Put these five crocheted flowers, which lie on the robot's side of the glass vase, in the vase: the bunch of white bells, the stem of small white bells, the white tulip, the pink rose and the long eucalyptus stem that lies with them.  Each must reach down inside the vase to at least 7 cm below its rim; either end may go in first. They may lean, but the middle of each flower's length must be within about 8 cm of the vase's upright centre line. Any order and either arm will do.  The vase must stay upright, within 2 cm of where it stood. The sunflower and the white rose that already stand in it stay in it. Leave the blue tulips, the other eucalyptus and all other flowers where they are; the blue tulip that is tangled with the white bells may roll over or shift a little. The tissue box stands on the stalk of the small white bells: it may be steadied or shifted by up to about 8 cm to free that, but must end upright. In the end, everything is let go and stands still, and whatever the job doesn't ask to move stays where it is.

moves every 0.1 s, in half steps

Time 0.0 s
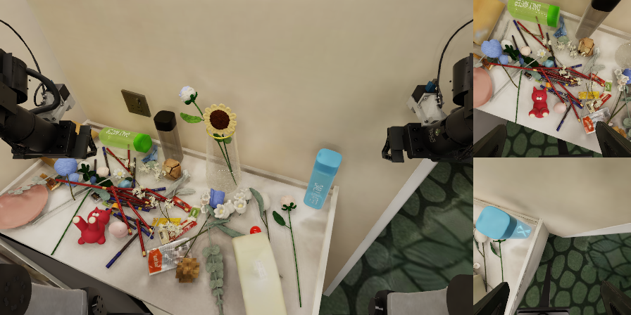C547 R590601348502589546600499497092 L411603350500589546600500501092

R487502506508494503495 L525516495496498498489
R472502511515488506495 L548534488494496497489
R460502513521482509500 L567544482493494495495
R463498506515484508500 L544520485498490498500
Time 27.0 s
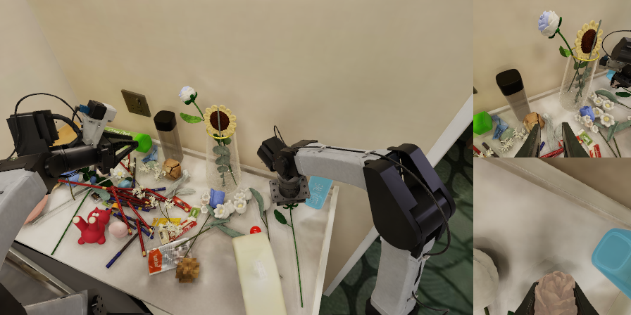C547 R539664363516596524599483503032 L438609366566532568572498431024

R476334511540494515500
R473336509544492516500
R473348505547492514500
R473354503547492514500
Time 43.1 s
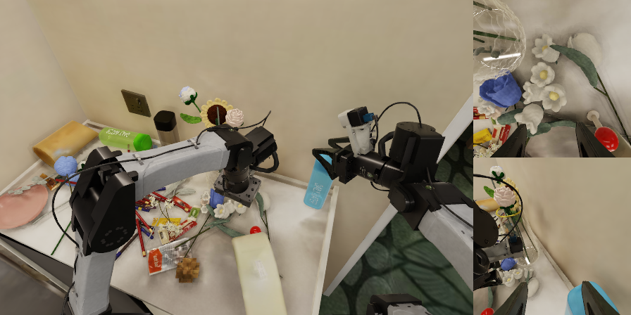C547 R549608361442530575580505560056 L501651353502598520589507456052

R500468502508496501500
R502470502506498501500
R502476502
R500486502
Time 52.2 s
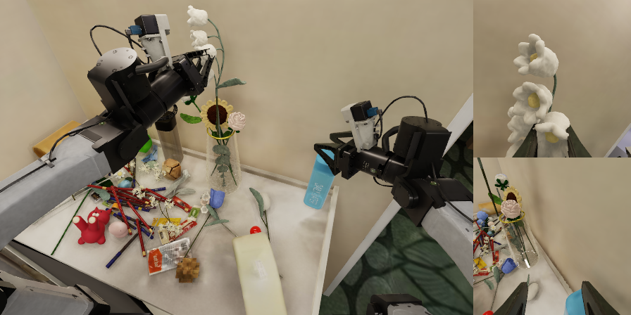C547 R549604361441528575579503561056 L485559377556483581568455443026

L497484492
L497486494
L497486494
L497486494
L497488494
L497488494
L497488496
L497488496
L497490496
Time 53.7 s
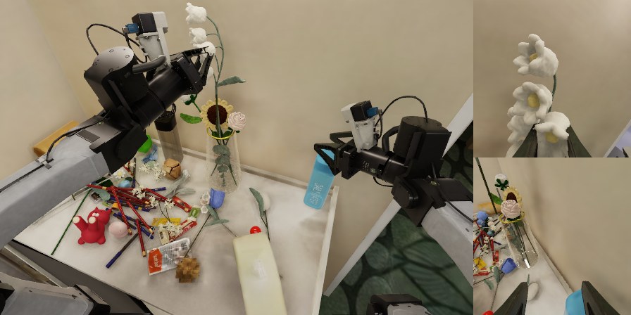C547 R549604361441528575579503561056 L485557376556481580568455442026

L494512515506504497500
L496536518502508498500
L506574519492512503500
L511610522483518508500
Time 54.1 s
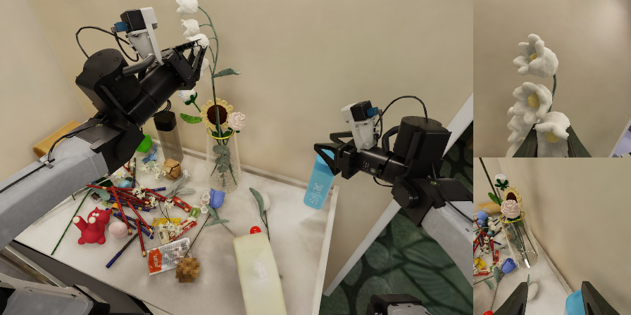C547 R549604361441528575579503561056 L482555376557472577564457437026

L511616522483520508500
L510618519483520506500
L514624518481520506500
L514630520479520505500
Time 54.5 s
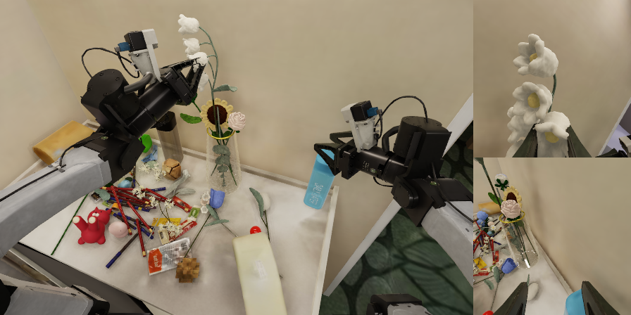C547 R549604361441528575579503561056 L481563377562472573560456433026

L511632522477518505500
L511630522477516505500
L512628520477514505500
L510622519477512505500
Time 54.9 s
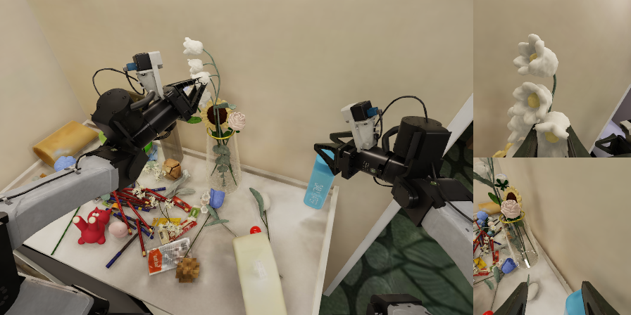C547 R549604361441528575579503561056 L481575379567474570554453430026

L510616517477508507500
L508606517479506507500
L506588513483504506500
L504582513483502506500
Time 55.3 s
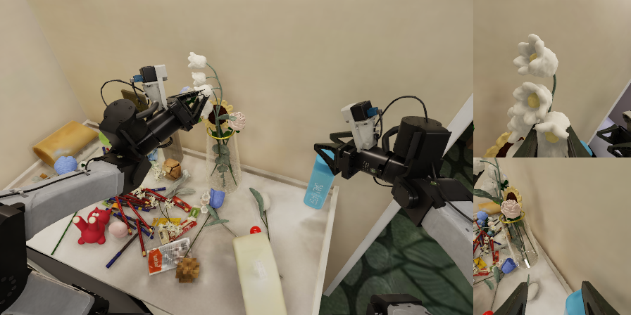C547 R549604361441528575579503561056 L482583380570478568552451430026

L504578513483502506500
L504578515483502506500
L504580515483502506500
L503580512483500506500
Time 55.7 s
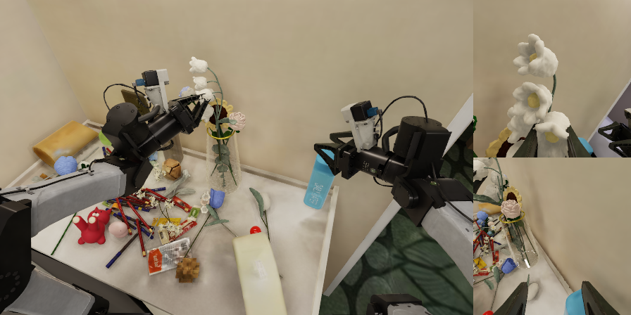C547 R549604361441528575579503561056 L482586380570478568551450430026

L503578512485500504500
L503576512485500504500
L503572512483500506500
L501568510483500506500
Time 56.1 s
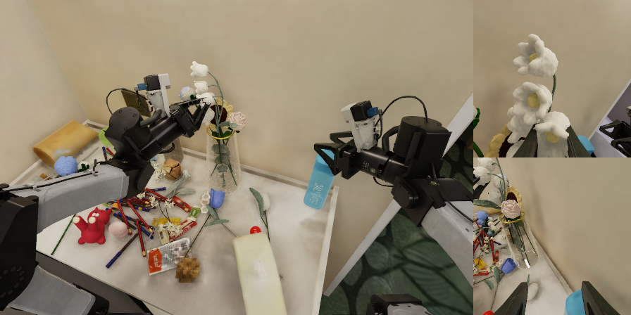C547 R549604361441528575579503561056 L482589380571479568551449431026

L501560508485500506500
L501560508485500506500
L501560508487500506500
L501560508487500506500
L503550508487500504500
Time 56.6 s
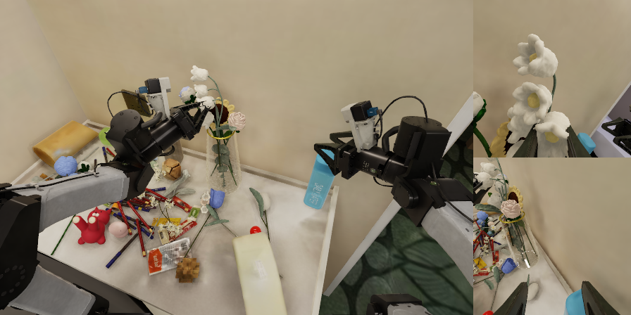C547 R549604361441528575579503561056 L482593381571481568552448432026

L503538506491500505500
L502518502
hold
hold
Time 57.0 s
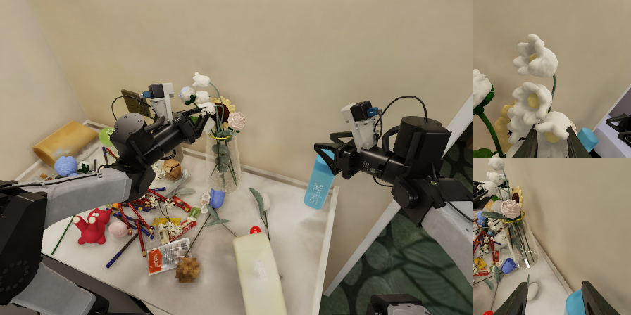C547 R549604361441528575579503561056 L482596381571484569552446434026

hold
R485508476487504494505 L500500500500500500529
R470514452473510489505 L500500500500500500529
R459506439470516484506 L500500500500500500515
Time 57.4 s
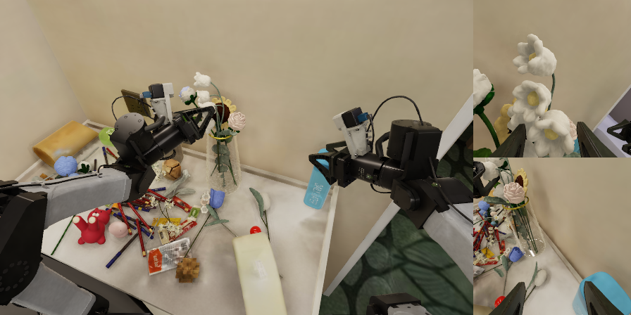C547 R547608357442539571579508560060 L482596382571484569552446434054

R463492441472522480500
R470498446470528480507
R476506451468532480505
R481508457470534482507 L478494479495500505500
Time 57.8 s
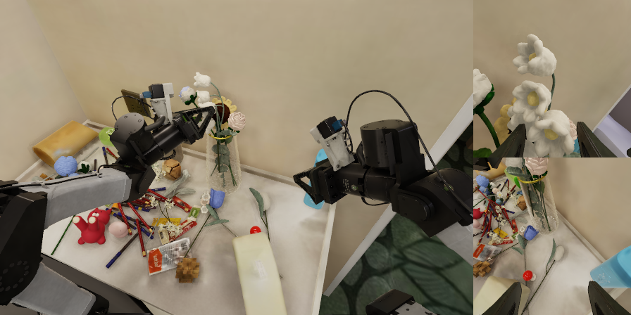C547 R537609342449559563582510557068 L482596382571485569552446434054

R482506464472534484505 L457490458493500509500
R491508479477530489500 L454472452499500508500
R483508472475530489505 L454452444501500506500
R475510457469530486500 L455468440493500509500
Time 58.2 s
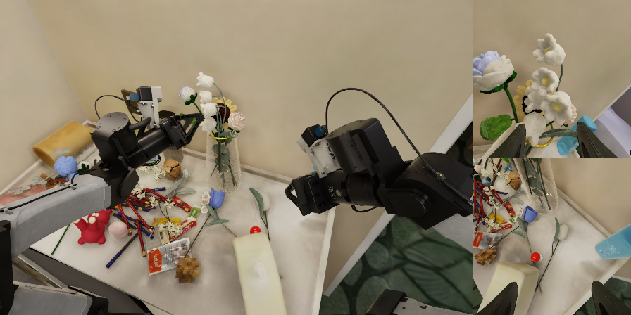C547 R533612333464577553588509546076 L474599375570498571557443442054

R462508447467530486506 L462490447485496508500
R460508449467532488500 L473496454483492506500
R458512446467534488507 L488516468475488505500
R456510444467534490505 L493528479471482505500
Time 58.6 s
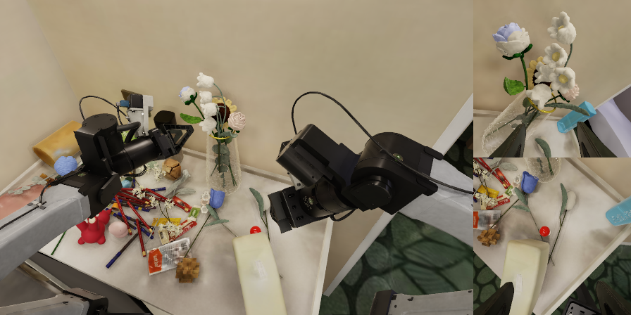C547 R527614323478590539593506537083 L470602368569512572562438452054

R453516442465532490507 L498530486469476504500
R451522440463532489505 L499524490468474502500
R463518455474524495500 L496498498482478498500
R463528453474522497500 L496482503486478496500
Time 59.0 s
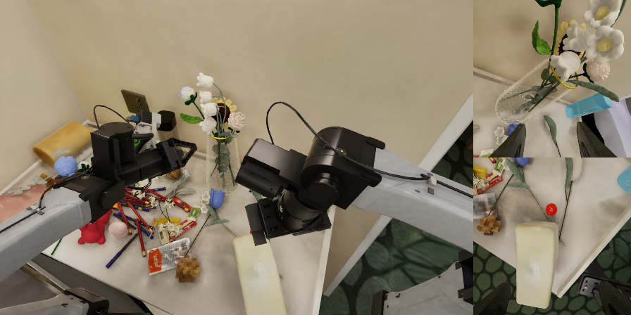C547 R520618314491597523597503523090 L470615365560535572570433474054

R464538445470520494500 L498482502484476496500
R468538450473516493500 L502480500486480496500
R470552450471514490500 L501480504488480497500
R472558450473514493500 L501484504486480496500
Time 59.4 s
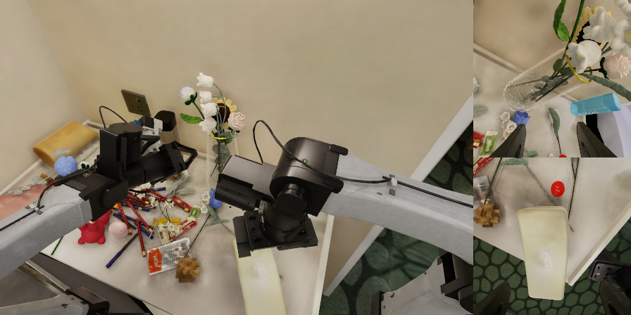C547 R515623307496599511599502515090 L470619363553546571573433489054

R471572444469512490500 L503492504482480498500
R481564455475510489500 L503486508488482497500
R494546469483506490500 L505492507484480496500
R500526480491504493500 L506504503476476499500
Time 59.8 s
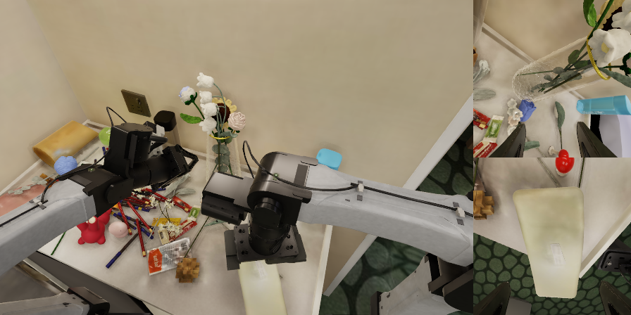C547 R512630302500600501599500510090 L470625361547558567576435504054

R502520486495502495500 L508516501470474500500
R503520488495500495500 L506520503468472500500
R503520488495500495500 L506522503468470498500
R503514490497500496500 L508524503468470498500
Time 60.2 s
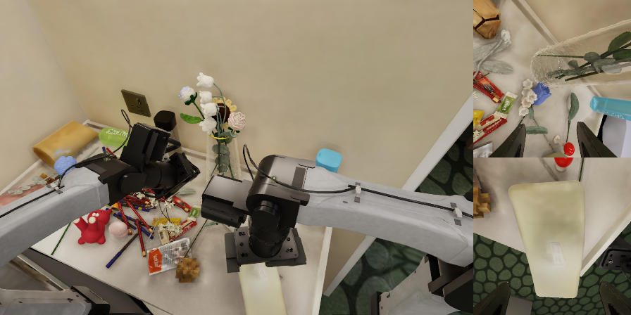C547 R512631301500600500600500510090 L470633358538573557577441524054

R501510494 L510532503468470500500
R500506498 L511532505470470500500
R500504500 L511516509482476498500
L511510511488480497500
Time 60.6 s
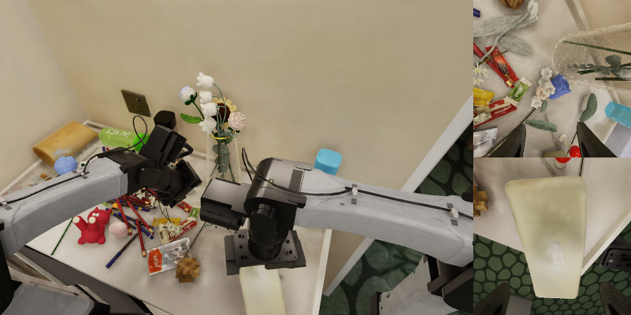C547 R512632301501600499600499509090 L470644356529586543575452546054

L511504511494484497500
L511508511494486497500
L511506509494488499500
L511504509496490500500
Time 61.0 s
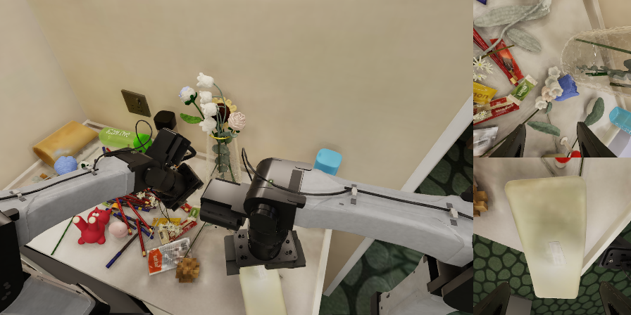C547 R512632301502600499600499509090 L470648356527588539573455552054

L511500509498490500500
L511496511500492498500
L511496511500492498500
L511500509498492500500
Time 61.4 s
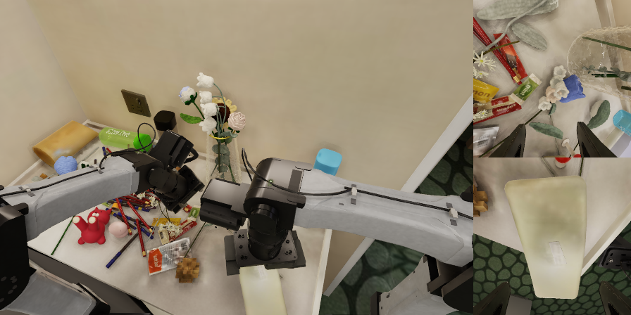C547 R512632301502600499600499509090 L470651355525590536572458555054

L511498509500492498500
L511492511502494498500
L511486511504496499500
L511486511
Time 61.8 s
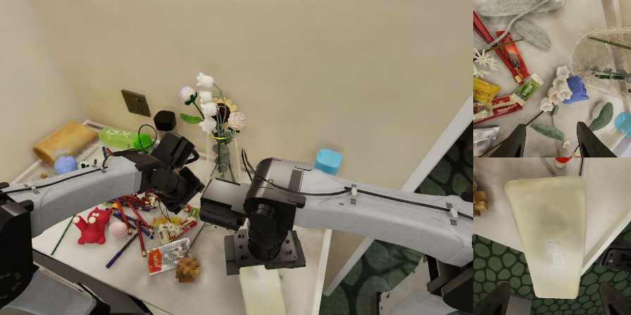C547 R512632301502600499600499509090 L470652355524591534571459557054

L511486511
L511486511
L509484511504496499500
L507486511
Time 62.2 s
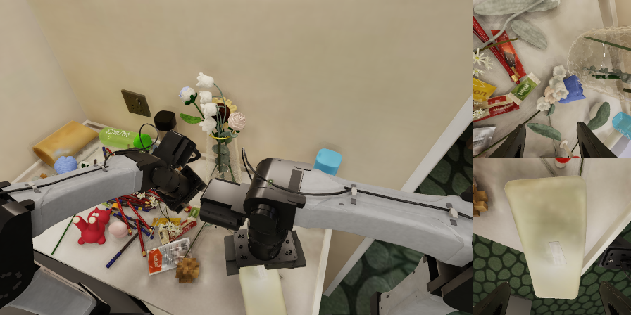C547 R512632301502600499600499509090 L471651356525590535570458557054

L503492508
hold
hold
hold
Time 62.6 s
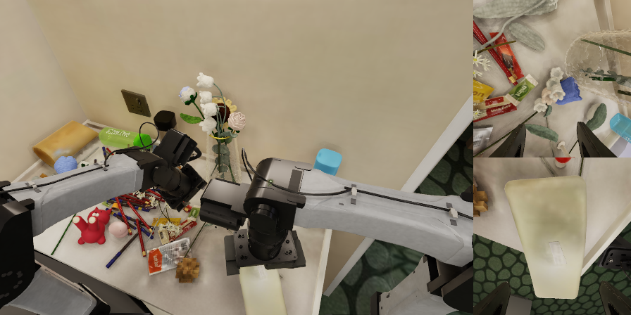C547 R512632301502600499600499509090 L471651356524590536570458558054

hold
R497518508500496500500 L514498498498498514500
R496534516500492500500 L529498495494494530500
R500548514498492498500 L530510504496492530500
R505550509499494496500 L516522516501488522500
